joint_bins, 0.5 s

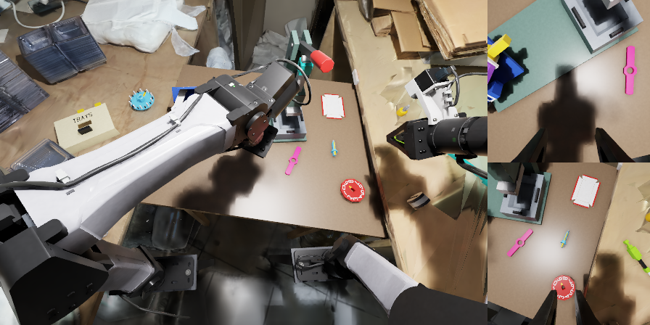R joints -37 69 74 -72 -22 -43, 242 -332 227, 51 9 -85, 18 -98 0, 19. L joints -47 96 84 -56 -11 -15, 293 -31 156, 39 -12 -91, -49 -87 -9, 48. Camera 32 10 599, 41 -4 -91, -6 -100 1

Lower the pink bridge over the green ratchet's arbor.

128 128 128 128 128 128 54 96 166 176 89 129 99 132
